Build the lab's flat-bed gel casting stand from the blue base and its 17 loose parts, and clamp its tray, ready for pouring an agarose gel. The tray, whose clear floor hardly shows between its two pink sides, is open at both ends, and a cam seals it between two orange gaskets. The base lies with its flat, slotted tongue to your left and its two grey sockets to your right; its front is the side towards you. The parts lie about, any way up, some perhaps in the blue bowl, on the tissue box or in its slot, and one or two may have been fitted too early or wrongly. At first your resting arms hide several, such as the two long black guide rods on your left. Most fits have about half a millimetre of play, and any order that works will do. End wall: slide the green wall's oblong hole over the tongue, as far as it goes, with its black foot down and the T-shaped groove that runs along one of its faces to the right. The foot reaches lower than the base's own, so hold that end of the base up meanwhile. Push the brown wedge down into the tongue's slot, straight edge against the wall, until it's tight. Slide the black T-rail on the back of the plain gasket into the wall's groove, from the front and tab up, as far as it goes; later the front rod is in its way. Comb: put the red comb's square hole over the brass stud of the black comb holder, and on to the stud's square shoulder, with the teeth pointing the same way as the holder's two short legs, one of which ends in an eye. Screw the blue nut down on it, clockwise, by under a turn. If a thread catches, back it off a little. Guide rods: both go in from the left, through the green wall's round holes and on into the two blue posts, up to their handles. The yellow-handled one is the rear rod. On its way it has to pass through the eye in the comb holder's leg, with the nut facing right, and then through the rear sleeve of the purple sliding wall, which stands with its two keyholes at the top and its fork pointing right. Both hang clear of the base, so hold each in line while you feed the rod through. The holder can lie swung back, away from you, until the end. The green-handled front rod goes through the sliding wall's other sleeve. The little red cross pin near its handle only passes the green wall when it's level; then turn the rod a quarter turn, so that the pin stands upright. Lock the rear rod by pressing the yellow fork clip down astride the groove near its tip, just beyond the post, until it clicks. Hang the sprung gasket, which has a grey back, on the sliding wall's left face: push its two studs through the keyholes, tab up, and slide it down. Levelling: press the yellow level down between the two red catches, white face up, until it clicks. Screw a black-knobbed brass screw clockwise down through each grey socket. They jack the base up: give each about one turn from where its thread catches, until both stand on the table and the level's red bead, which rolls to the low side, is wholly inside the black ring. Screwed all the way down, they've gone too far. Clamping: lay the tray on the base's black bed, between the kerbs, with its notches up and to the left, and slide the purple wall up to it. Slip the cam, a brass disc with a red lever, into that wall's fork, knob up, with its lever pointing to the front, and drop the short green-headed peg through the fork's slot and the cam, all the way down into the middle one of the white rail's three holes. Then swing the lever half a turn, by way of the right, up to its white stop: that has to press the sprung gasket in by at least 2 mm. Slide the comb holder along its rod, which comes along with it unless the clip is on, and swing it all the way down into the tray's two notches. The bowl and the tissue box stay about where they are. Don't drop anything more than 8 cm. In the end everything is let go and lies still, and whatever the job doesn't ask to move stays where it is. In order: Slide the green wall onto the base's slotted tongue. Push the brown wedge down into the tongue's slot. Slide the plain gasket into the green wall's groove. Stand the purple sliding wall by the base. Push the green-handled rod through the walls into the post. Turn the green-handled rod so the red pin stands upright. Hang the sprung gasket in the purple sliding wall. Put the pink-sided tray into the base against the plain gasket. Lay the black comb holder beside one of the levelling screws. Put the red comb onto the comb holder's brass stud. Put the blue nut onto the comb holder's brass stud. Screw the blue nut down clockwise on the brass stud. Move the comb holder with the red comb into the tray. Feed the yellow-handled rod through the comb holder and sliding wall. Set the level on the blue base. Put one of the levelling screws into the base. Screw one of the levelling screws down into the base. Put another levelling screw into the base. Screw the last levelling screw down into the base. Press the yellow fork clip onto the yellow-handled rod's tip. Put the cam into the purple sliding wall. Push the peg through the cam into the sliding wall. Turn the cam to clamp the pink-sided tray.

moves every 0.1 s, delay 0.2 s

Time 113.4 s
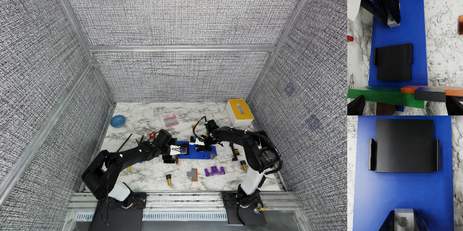C550 R537717358446584501502500600022 L504705348555579528496536407093

R500503499 L494508496498499503500
R500503499 L494508496498499503500
R500504499 L494508496498499503500
R500503499 L494508496498499503500
R500503499 L494508496498499503500
R500504499 L496502494498499504500
R500503499 L497495493497499505500
R500503499 L496495488498498504500
R500503499 L497494482498498503500
R500503499 L501494475
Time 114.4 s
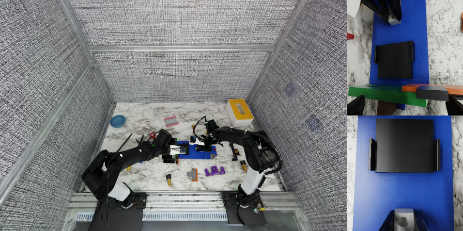C550 R537717358446584501502500600022 L502706349552580529496536407093

R500503499 L501495470497500498500
R500503499 L502500474497501497500
R500503499 L503504480497501496500
R500504499 L503505491496501497500
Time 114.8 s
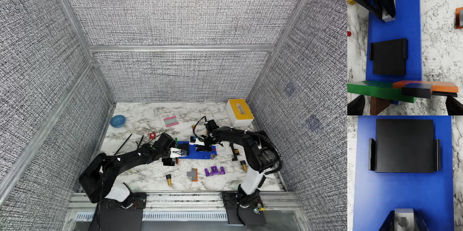C550 R537717358446584501502500600022 L502706344550581531496538408093

R500503499 L502507496495502498500
R500503499 L503506497495502499500
R500503499 L503506498495502499500
R500503499 L503505501496502500500
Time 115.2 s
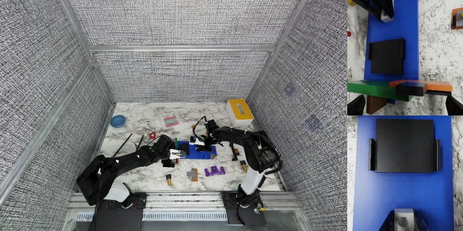C550 R537717358446584501502500600022 L502706344552580531497538407093

R500503499 L503505504497502500500
R500503499 L503505507
R500504499 L504504509
R500503499 L504504511
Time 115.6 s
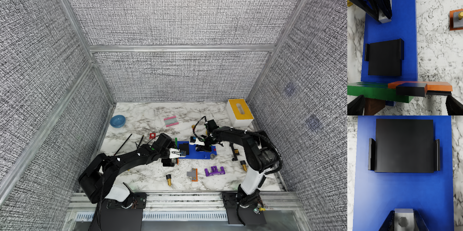C550 R537717358446584501502500600022 L502706344553580527495534406093

R500503499 L504503513
R501504499 L504502515
R500504499 L503501517503498501500
R500504499 L503501517504498501500
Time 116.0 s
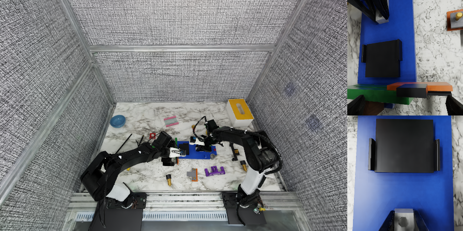C550 R537717358446584501502500600022 L503707344553581523494531405093

R500503499 L503500516505497501500
R500503499 L503500516506497500500
R500503499 L503500516507497500500
R500503499 L503500516507497500500
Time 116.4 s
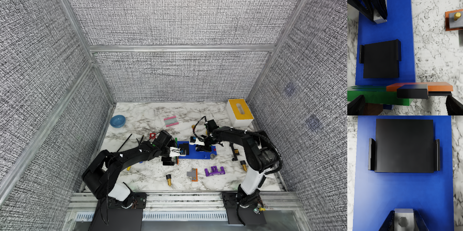C550 R537717358446584501502500600022 L503707344553582521493529405093

R500503499 L503500516507497500500
R500504499 L503500516507497500500
R500504499 L503500516507497500500
R500503499 L503500516507497500500
R500503499 L503499516507497500500
R500503499 L503500516507497500500
R500504499 L503500516506497500500
R501504499 L503500516507497500500
R500503499 L503500516507497500500
R500504499 L503500516507497500500
R500503499 L501499509506496501500
R501504499 L498498501506496501500
R501503499 L497498496506495501500
R500503499 L497496491505495500500
R500503499 L505489486503498496500
R500503499 L509487485502499494500
R500503499 L511489491500500495500
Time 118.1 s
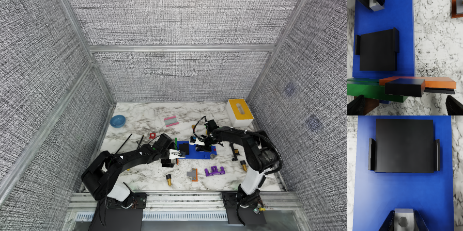C550 R537717358446584501502500600022 L500710343548583528495535406093

R500504499 L512490497499501495500
R500503499 L510489500499501495500
R500503499 L509490499498501496500
R500503499 L509488498498501496500
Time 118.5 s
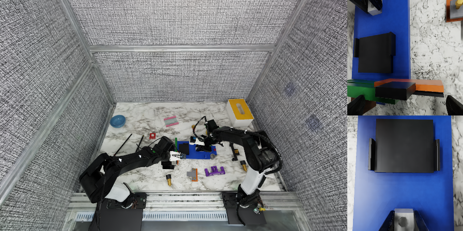C550 R537717358446584501502500600022 L501710342548582529495536407093

R500503499 L509489498498501496500
R500503499 L508489497498501496500
R500504499 L508489497498501496500
R500503499 L507490496498501496500
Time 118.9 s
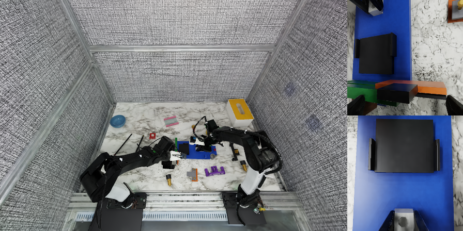C550 R537717358446584501502500600022 L502710342548582530495536407093

R500503499 L505492496498501497500
R500503499 L503495495498501498500
R500503499 L502496497
R500503499 L501496498
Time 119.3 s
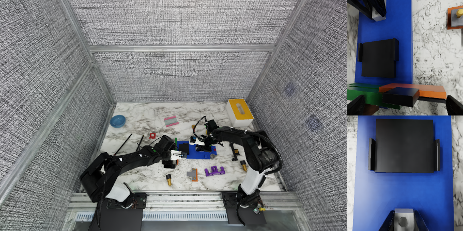C550 R537717358446584501502500600022 L503709342550582528496534406093

R500503499 L500497500
R500504499
R500503499
R500503499
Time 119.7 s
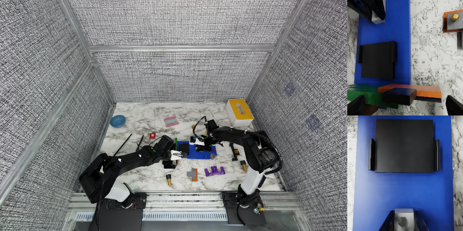C550 R537717358446584501502500600022 L503708341551581527496534406093

R500503499
R500504499 L500499502
R500503499 L500499504500501500500
R500503499 L500499506
R500503499 L500500507
R500503499 L499503508500500501500
R500503499 L498505509501500501500
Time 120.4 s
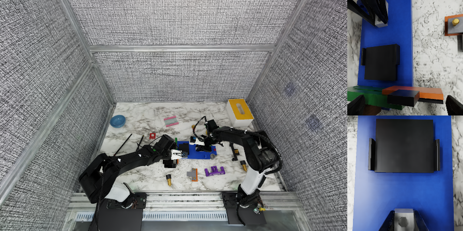C550 R537717358446584501502500600022 L505706342553580528496535406093

R500503499 L497506510
R500503499 L498506512
R500503499 L498504514502499502500
R500503499 L499504513
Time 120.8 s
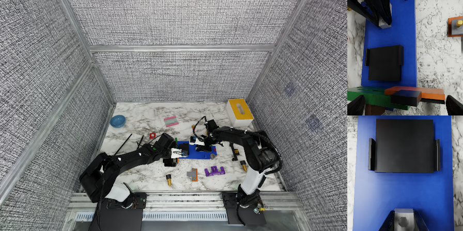C550 R537717358446584501502500600022 L504705344553580528496535406093

R501504499 L499504511
R500503499 L498505511
R500503499 L497506510
R500504499 L497506509
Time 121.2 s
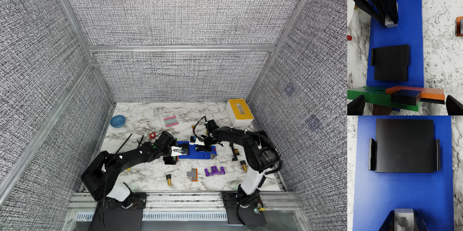C550 R537717358446584501502500600022 L505705347553580529497536407093

R500503499 L497507507
R501503499 L498507505
R501503499 L499506504
R500504499 L499506504
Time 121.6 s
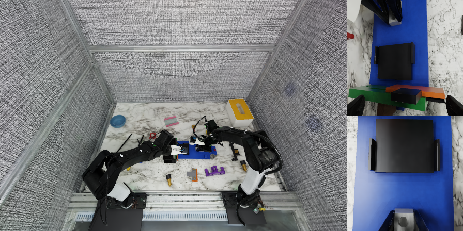C550 R537717358446584501502500600022 L504705348552580529497536407093

R500503499 L499506504
R500504499 L499505503
R501503499 L500502502
R500503499
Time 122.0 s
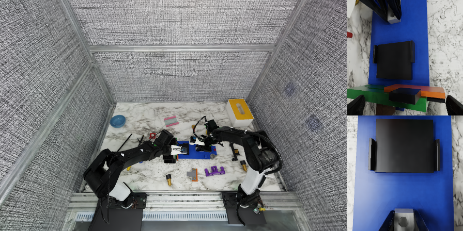C550 R537717358446584501502500600022 L504707349551581529496535407093

R500503499
R500503499
R500503499
R500503499
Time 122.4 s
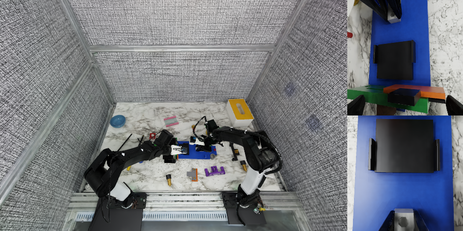C550 R537717358446584501502500600022 L504706349552580529496536407093

R501503499
R501503499
R500503499
R500503499 L497497493497500500500
R500503499 L494494487495501501500
R500503499 L498485490496501501500
R500504499 L503476495498502500500
R501503499 L506476511
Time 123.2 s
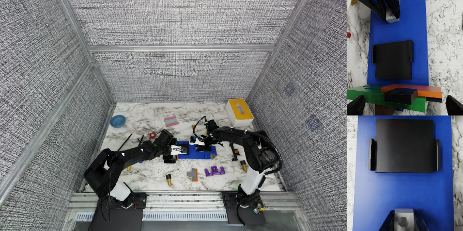C550 R537717358446584501502500600022 L503706348551582527495534406093

R500503499 L505484521501502499500
R500504499 L501496527
R500503499 L499507527498502502500
R501503499 L499507525497502502500
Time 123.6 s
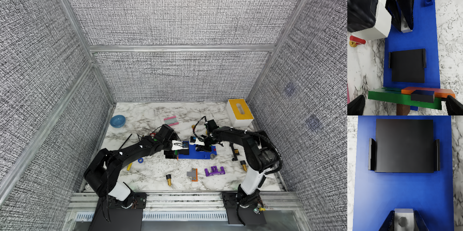C550 R537717358446584501502500600022 L506699355554579529497537407093

R500503499 L499503524498502502500
R500503499 L499500517
R500503499 L499500510
R500503499 L499501504498501501500
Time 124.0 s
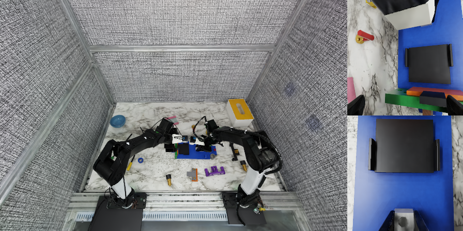C550 R537717358446584501502500600022 L506701366553580529496536407093

R501503499 L499501505
R500503499 L498500505
R500503499 L498500504
R501504499 L498500504
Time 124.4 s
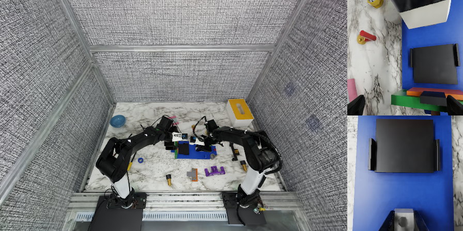C550 R537717358446584501502500600022 L506701366553580526495534406093

R500503499 L498500504
R500503499 L498500504
R500503499 L498500504
R500503499 L498500504
R500503499 L498500504
R500503499 L498500504
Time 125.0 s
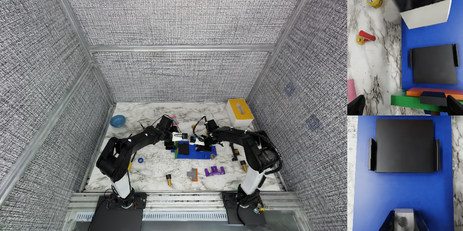C550 R537717358446584501502500600022 L506701366553581526495533406093

R500503499 L498499503
R500503499 L499499503
R501504499 L499499503
R501504499 L499499503
R500503499 L499499503
R500503499 L499499502
R501503499 L499499502
R501503499 L499499502
R500503499 L499499502
R500503499 L499499502
R501504499 L499499502
R501502500 L499491496499498501500
R502500502500501500490 L498483489497497502500
R502500502 L492479489494491502500
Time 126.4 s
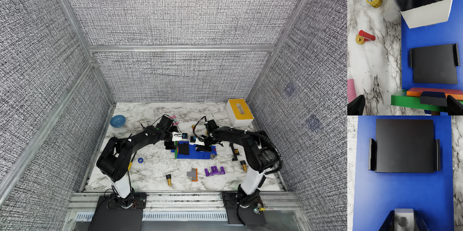C550 R537717359446584501502500600022 L506701366553581526495533406093

L488475488491485500500
R501501501500500500517 L476476488486473498500
R501500501500500500517 L465480487480462497500
R509491495498499498515 L452489482474453497500
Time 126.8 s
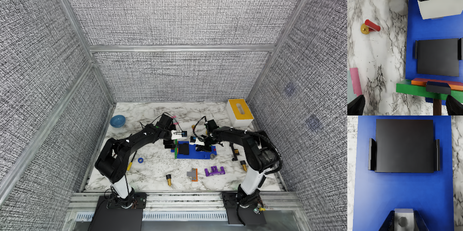C550 R537717359446584501502500600023 L501696369545583532507532406093

R518479490496498496500 L447495479471447497500
R528469480494499490500 L445496475472445497500
R534459472493500485500 L446495472473444496500
R534455455493498475500 L447493469476444496500
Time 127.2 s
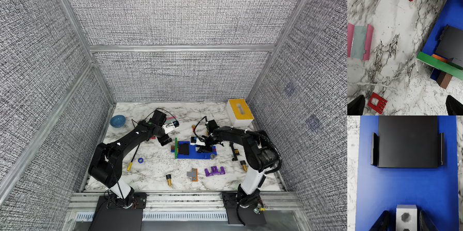C550 R541717357449586497503505600038 L485692370529589537553517417093

R536459434490498466500 L447491466478444496500
R539467428494496459490 L450489463481446496500
R544472429499495456490 L451487462482447497500
R552477440506495456495 L460486463485455497500
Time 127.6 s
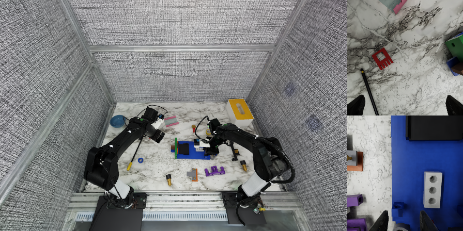C550 R548707342474596490501510599034 L467688368510593535590506457093

R558481448511495457500 L468485464487462497500
R553490464513494465500 L483487470490477497500
R545498476515494474500 L494487476493488496500
R531504487510496485500 L502492479494496496500
